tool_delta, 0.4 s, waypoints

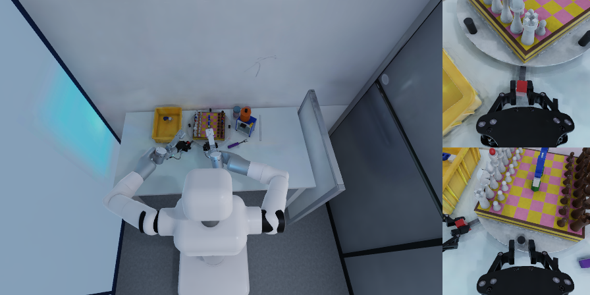R -60 1258 705, -20 62 76, 96 -1 26, 21. L -195 1304 729, 51 58 64, 78 0 -62, 16. Camera 1339, 1 88 47, 100 -1 0

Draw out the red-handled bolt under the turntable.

R500499499500500500501 L497499495500500500493
